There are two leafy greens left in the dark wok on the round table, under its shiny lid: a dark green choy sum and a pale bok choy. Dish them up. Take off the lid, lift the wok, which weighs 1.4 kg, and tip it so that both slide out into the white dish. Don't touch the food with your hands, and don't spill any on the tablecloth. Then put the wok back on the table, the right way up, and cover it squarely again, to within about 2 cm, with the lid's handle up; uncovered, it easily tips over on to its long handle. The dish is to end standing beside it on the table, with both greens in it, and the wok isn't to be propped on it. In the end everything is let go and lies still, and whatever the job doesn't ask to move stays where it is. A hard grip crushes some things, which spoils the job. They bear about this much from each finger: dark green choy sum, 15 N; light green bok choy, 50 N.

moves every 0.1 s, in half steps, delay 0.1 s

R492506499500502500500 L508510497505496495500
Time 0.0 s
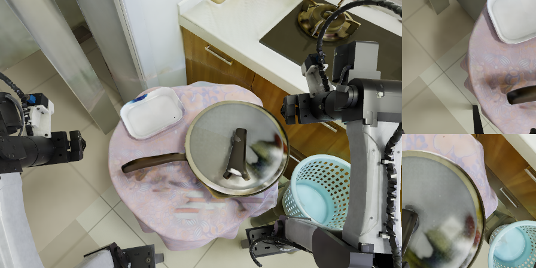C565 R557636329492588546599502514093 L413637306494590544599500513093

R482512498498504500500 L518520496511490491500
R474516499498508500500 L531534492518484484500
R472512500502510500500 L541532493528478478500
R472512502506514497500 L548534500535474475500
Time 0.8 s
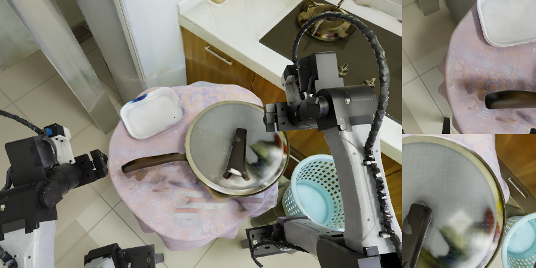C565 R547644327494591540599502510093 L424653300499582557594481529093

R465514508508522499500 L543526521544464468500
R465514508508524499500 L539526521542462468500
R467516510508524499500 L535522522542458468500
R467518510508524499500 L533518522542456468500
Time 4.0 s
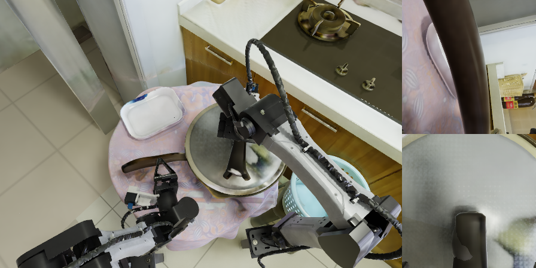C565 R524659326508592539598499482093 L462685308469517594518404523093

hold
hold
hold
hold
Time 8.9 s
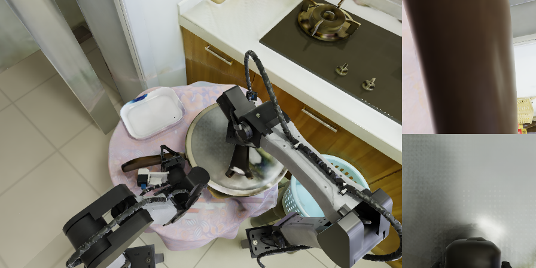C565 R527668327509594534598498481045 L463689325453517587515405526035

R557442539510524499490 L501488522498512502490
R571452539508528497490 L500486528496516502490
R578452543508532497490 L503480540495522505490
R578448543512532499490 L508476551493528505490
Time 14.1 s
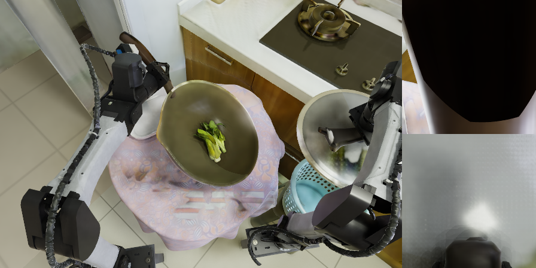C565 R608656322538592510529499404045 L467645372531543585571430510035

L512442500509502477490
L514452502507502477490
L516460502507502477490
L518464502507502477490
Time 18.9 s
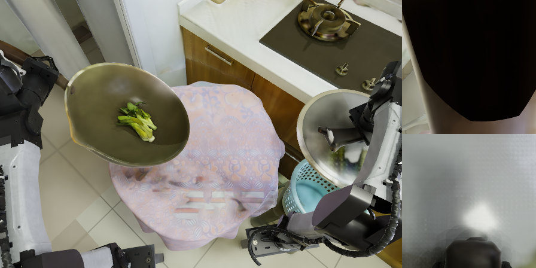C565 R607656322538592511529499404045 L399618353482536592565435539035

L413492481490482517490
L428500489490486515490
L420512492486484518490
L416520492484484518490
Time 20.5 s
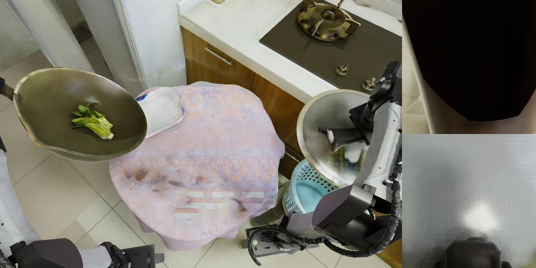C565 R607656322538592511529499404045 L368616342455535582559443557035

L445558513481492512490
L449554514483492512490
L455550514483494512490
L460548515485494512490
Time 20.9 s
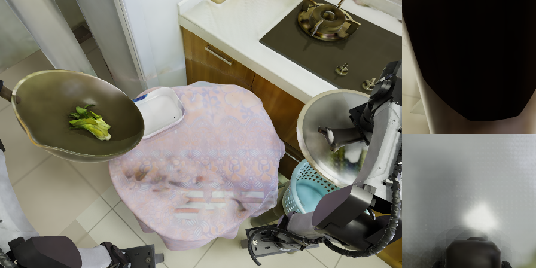C565 R607656322538592511529499404045 L366617342453535581558444558035

L464546515485496512490
L464546515485496510490
L464546515483496510490
L467540512485496510490
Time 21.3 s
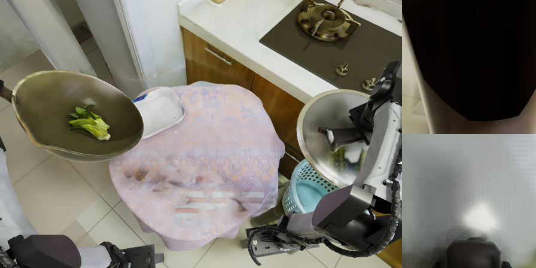C565 R607656322538592511529499404045 L365619343453536581558444559035

L475526507489498511490
L488504501495500511490
L498486500501502508490
L504478503505502505490
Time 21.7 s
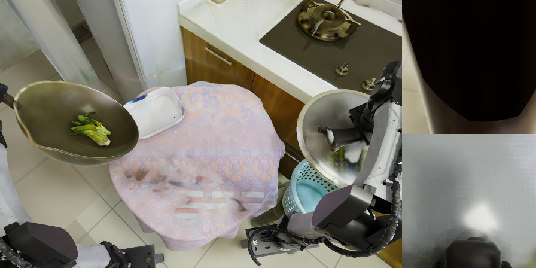C565 R607656322538592511529499404045 L361626344450541576558451565035

L506478503506502503490
L506478503506502503490
L506480503506502503490
L506480503506502503490
L504480501506502501490
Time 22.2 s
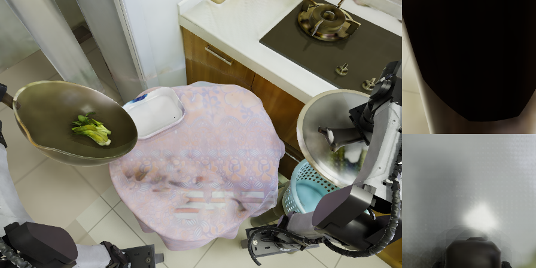C565 R607656322538592511529499404045 L361625344450540576559452565035

L504482501
L504484501
L504484501
L520474514499502508490
L536464528494504517490
L554452542489504526490
L563452551486504530490
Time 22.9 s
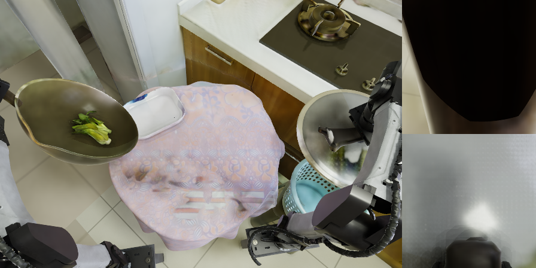C565 R607656322538592511529499404045 L364622346450539577562454563035

L545470541483500526490
L535490538477494529490
L531506538471490530490
L520516534470486530490
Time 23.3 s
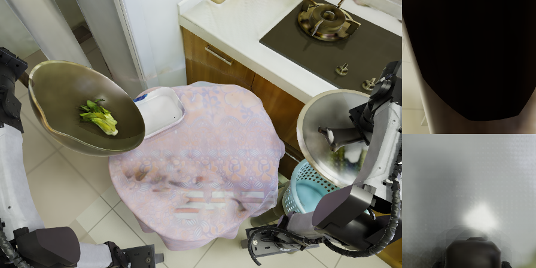C565 R607656322538592511529499404045 L378611354452532581572461558035

L528508531474486535490
L537496526479486539490
L524492517482486536490
L528480515487486538490
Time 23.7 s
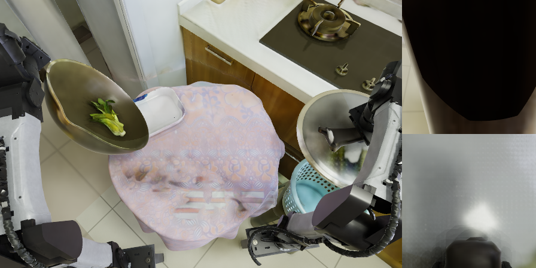C565 R607656322538592511529499404045 L388612360449533579576474560035

L530474514489482542490
L534470516490480546490
L539466521490482550490
L537466526492482547490
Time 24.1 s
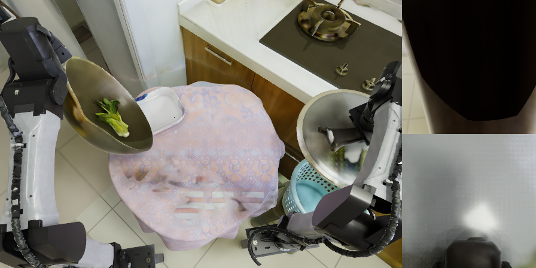C565 R607656322538592511529499404045 L399609362446530579579484559035

L531466524492482547490
L525468521492480547490
L523470519490478548490
L520472518488478548490
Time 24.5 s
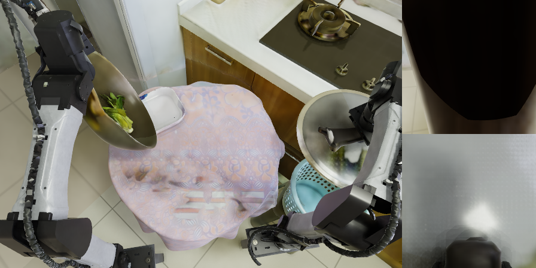C565 R607656322538592511529499404045 L411607368445523581582493557035

L521476520486478548490
L523478519484478546490
L523480519482478547490
L522482517480478547490
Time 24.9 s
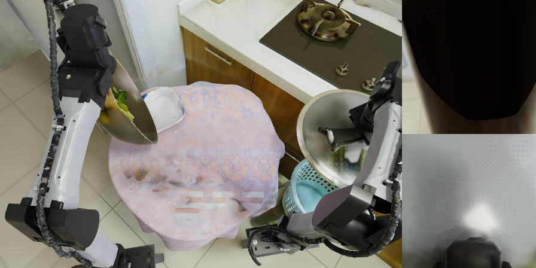C565 R607656322538592511529499404045 L421604373444517581582502557035

L520484514480478547490
L511488509477476545490
L503492506477476543490
L496496502475476541490
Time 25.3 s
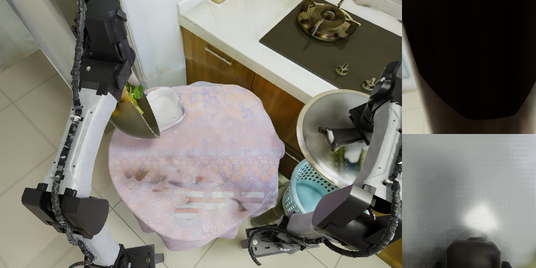C565 R607656322538592511529499404045 L428602377443513581582508557035

L492500499475476539490
L490504497474478537490
L492510497472478538490
L494514501470480536490
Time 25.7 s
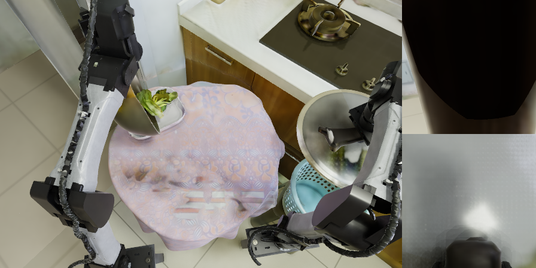C565 R607656322538592511529499404045 L430599378441510580581511558035

L496516502470480536490
L496520502470480536490
L492524497468482534490
L487526496468482534490
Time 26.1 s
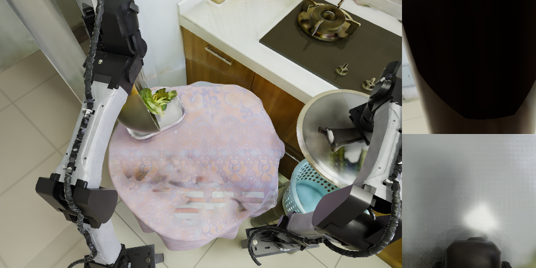C565 R607656322538592511529499404045 L432598379440508580580513559035

L483526496470482532490
L481524494470482532490
L483524494470482532490
L483522494470482530490
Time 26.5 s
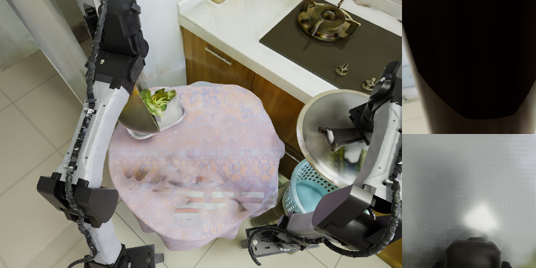C565 R607656322538592511529499404045 L432598379439508579579515560035

L485518494473486528490
L487512492477490525490
L491508489478494521490
L493508491480496519490
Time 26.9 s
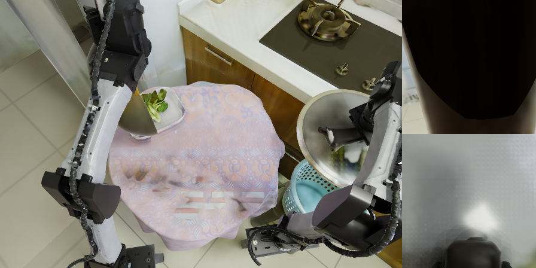C565 R607656322538592511529499404045 L431600380434508575574522563035

L495508495484498514490
L500508496485500512490
L502508498487502510490
L502508500491502507490
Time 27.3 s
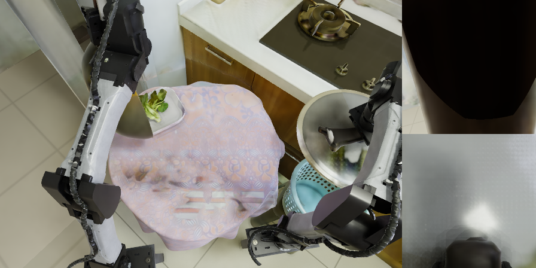C565 R607656322538592511529499404045 L430600379432508573572528564035

L502508500493502505490
L502508500494502503490
L502506500
L502504498
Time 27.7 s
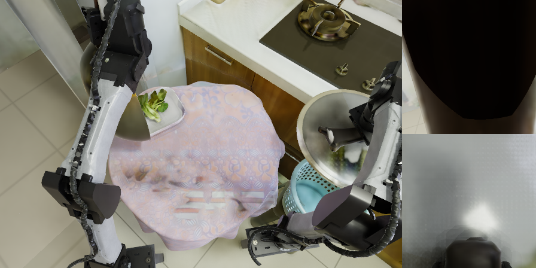C565 R607656322538592511529499404045 L430601379432508573571531563035

hold
hold
L500496496
L500492496
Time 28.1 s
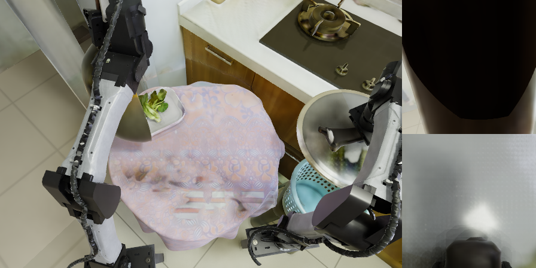C565 R607656322538592511529499404045 L430602379432509573571533562035

L500492496
L500492496
L498492496
L497490494
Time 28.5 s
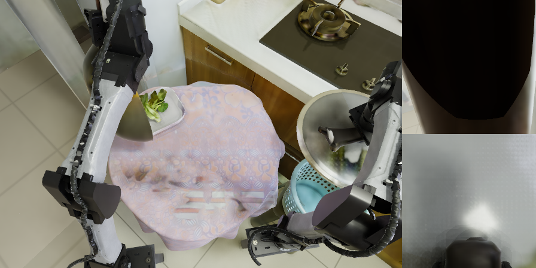C565 R607656322538592511529499404045 L430602380433509574572533561035

L497490494
L497490494
L498490496
L498490496
L498492496
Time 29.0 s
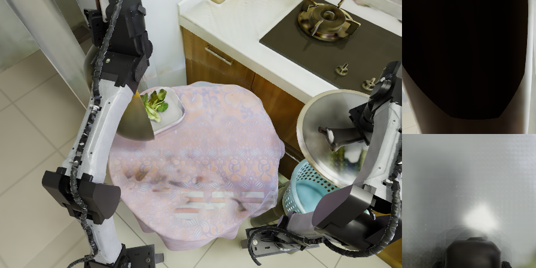C565 R607656322538592511529499404045 L430602379433509574572533561035

L498494498
L498494498
hold
hold
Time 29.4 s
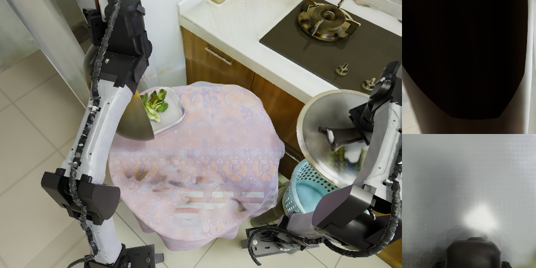C565 R607656322538592511529499404045 L430601379433509574572532561035

hold
L480488486503500494490
L458480473504500487490
L440472457506502481490
L421466445507500477490
L421472447505498477490
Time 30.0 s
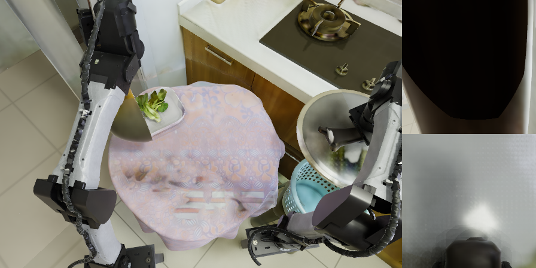C565 R607656322538592511529499404045 L426598375435511575575528560035

L427486451505500473490
L436500460504504469490
L446506471506508467490
L444508469509510461490
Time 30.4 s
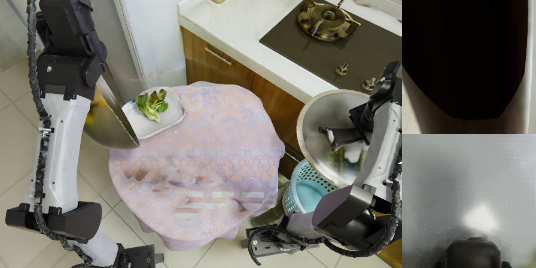C565 R607656322538592511529499404045 L413592364435517574576520562035

L441506465514510454490
L452504472517510456490
L463510474520510451490
L473518481521514445490
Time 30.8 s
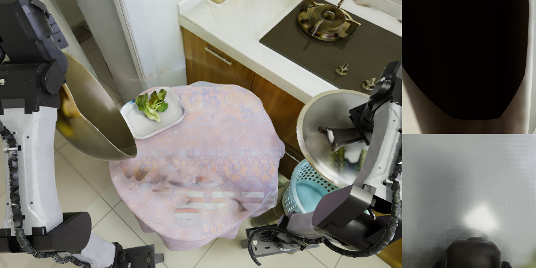C565 R607656322538592511529499404045 L402592355440527576580507560035

L491534493522518437490
L504550503522518433490
L526566515522522431490
L541574523523524427490
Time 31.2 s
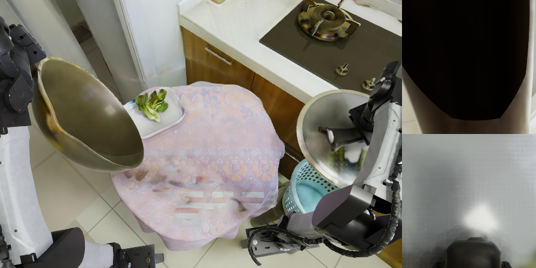C565 R607656322538592511529499404045 L398593346450534580582488556035

L558578531525526426490
L569568538531524426490
L556536545534518437490
L563520555535516441490
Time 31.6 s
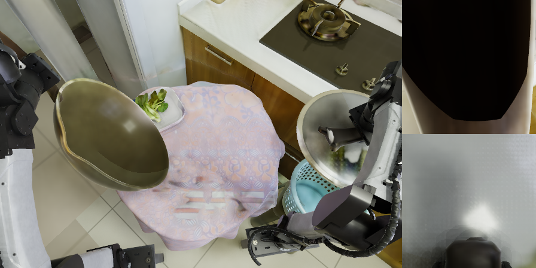C565 R607656322538592511529499404045 L405608341468545583583471548035

L575512565535518441490
L581516566535520441490
L597524568530524438490
L607530567524526434490
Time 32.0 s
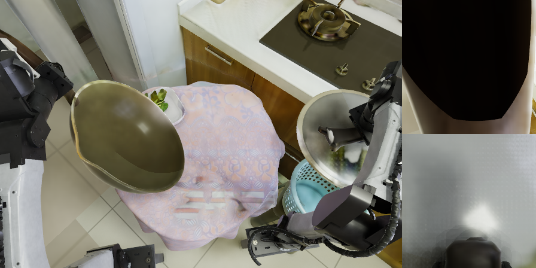C565 R607656322538592511529499404045 L412612343479543588583460539035

L611528567522526433490
L590514559520520437490
L588512557520518437490
L592510557518518437490
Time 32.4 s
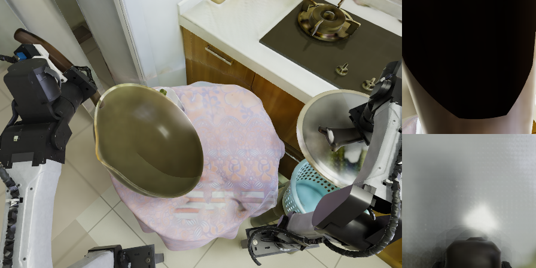C565 R607656322538592511529499404045 L426620347495543590582450528035

L602516558516520434490
L591514553514518438490
L598518554510518434490
L602522556508518435490
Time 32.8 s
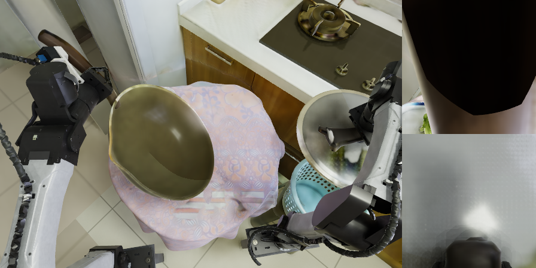C565 R607656322538592511529499404045 L434623349504541591581445521035

L610528559506520433490
L596526556504516435490
L598536558500518434490
L602542560498518434490
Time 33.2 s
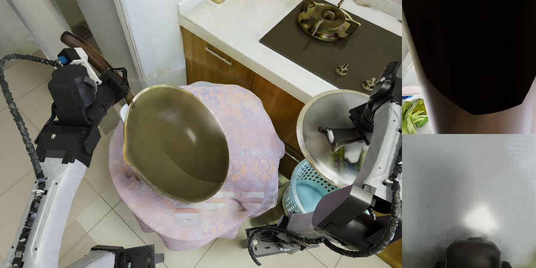C565 R607656322538592511529499404045 L445625351514538591578439513035

L613548562496518434490
L596540556496516436490
L595546551494516432490
L593552547493514430490
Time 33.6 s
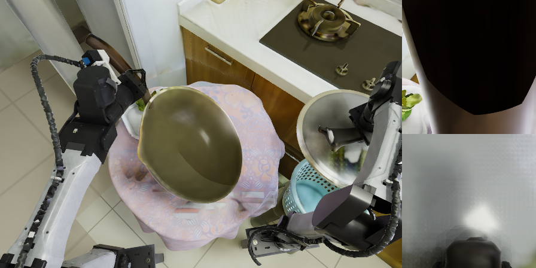C565 R607656322538592511529499404045 L455631354523538590576436508035

L599558548491514429490
L588574541491512427490
L573586533491508427490
L553582524491504427490
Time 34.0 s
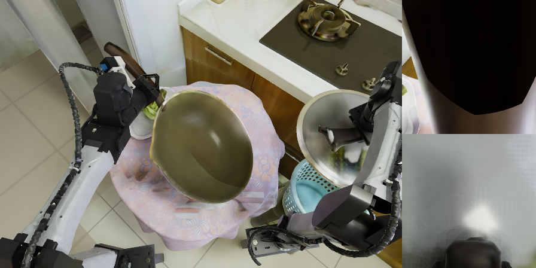C565 R607656322538592511529499404045 L463643357529537588571429506035

L543582521491502431490
L541576521493502430490
L541552521495502430490
L539554519497500430490
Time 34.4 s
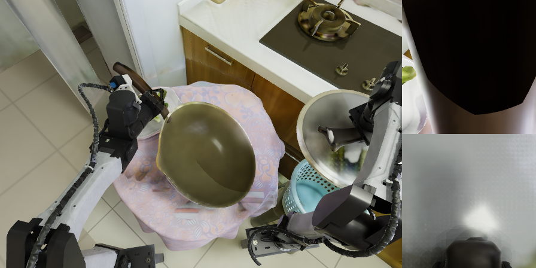C565 R607656322538592511529499404045 L463657356529539587568427509035

L536558516497498430490
R480500515500492500490 L532566510497496428490
R459500527498484500490 L525580507495496432490
R437500540498474500490 L520588499492494438490
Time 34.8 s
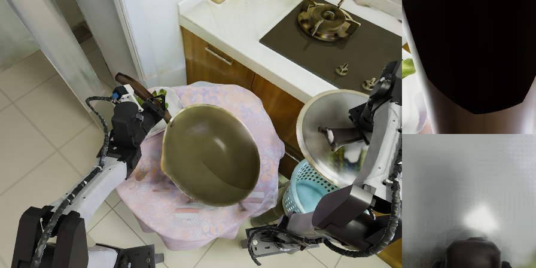C565 R606656323537592512532499405045 L463664356531531590558419508035

R423500544498470500490 L513594494489494445490
R434500535498474500490 L511592491486494451490
R433500529498474500490 L504592483484490456490
R428500523498474500490 L497594476483486460490
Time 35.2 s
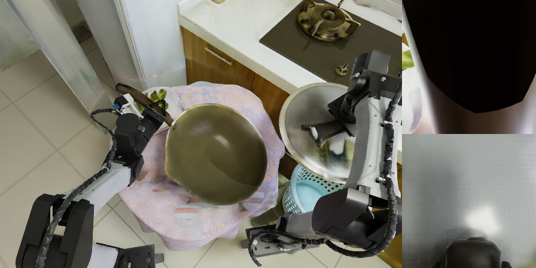C565 R595656330535592517546499411045 L463669355531525592550413507035

R424500522498472500490 L492594471483482462490
R417500514498470500490 L490594465483480462490
R414502507496470500490 L489594459483478464490
R417502500496470500490 L487592457484476466490
